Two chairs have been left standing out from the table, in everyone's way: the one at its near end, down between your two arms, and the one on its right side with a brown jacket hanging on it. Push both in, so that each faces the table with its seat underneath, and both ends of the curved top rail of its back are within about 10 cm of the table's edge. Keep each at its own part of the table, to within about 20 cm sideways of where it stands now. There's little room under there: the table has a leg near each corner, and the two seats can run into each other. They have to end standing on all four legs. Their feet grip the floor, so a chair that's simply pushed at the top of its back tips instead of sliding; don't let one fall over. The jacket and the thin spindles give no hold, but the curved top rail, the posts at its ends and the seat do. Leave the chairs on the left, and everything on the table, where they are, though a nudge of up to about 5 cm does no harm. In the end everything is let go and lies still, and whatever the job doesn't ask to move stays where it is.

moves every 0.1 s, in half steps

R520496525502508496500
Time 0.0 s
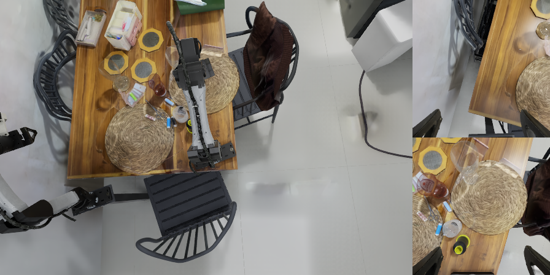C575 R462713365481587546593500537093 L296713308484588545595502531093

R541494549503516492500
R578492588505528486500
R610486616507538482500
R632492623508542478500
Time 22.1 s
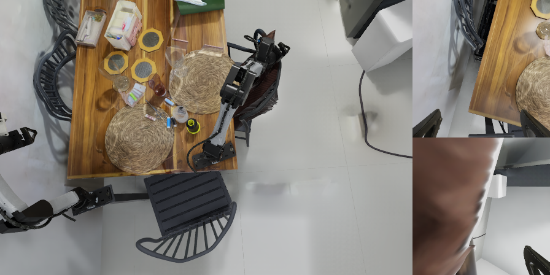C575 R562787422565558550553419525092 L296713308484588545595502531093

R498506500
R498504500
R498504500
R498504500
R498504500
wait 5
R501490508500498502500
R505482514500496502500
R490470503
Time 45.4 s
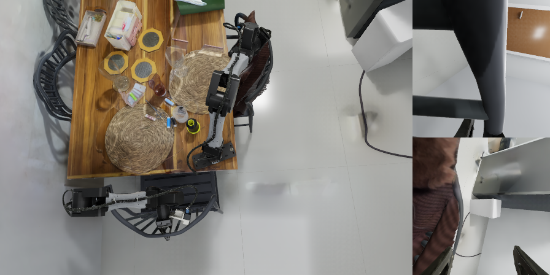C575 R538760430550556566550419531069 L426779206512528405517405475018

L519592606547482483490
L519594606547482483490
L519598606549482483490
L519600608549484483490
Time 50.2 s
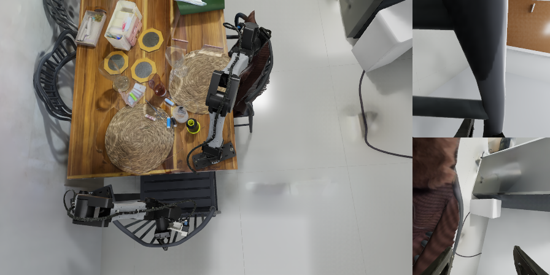C575 R538760430550556566550419531069 L422787194508534406516407468018

L541534519527480490490
L541538515529480490490
L541542511529478490490
L544546507531478490490
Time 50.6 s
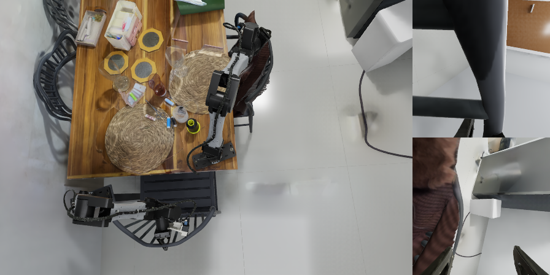C575 R538760430550556566550419531069 L422787193508533406516407468018

L544548507533478490490
L543548509533478490490
L541548509533478490490
L541548511533478490490
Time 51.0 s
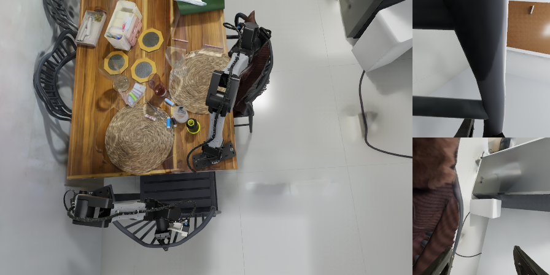C575 R538760430550556566550419531069 L423787193509534406517407468018

L541548511533478490490
L539548513533480488490
L539548513533480488490
L539548513531480490490
L539548513533480488490
L539548513533480488490
L539548513531480490490
L539548513531480490490
L539548513533480490490
L539548513533480488490
L500500500500500500490
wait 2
L502504500
L506510506508496495490
L509514513515494489490
L513520519521492483490
L514524525526492478490
L522532536531486480490
L527540548535482482490
L532550562539476485490
L537558575545472485490
L537558577545472485490
L537556579545472485490
L538556583543472485490
L540556587545472485490
L542556593545472485490
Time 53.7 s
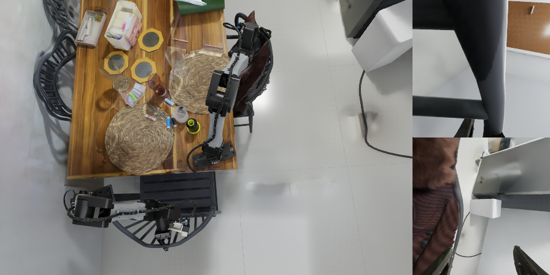C575 R538760430550556566550419531069 L423787193509534406517407468018

L543556597545472485490
L545556601543470483490
L547556606543470483490
L549556608543470483490
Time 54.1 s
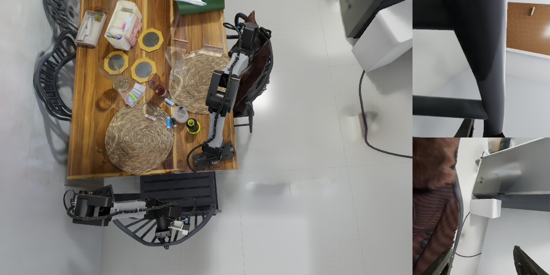C575 R538760430550556566550419531069 L424787196510535407517407467018

L545556605543472483490
L543556601543474483490
L539556595543476483490
L538554593541478483490
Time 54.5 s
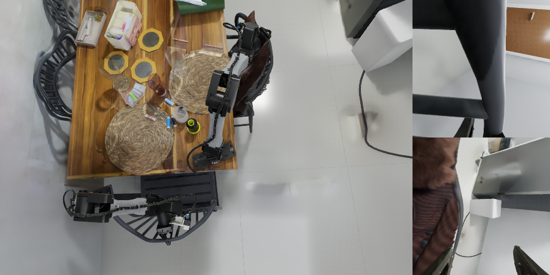C575 R538760430550556566550419531069 L425787199512536407518407467018

L537554595541478483490
L539552599541478483490
L543552601541476483490
L543554605541476481490
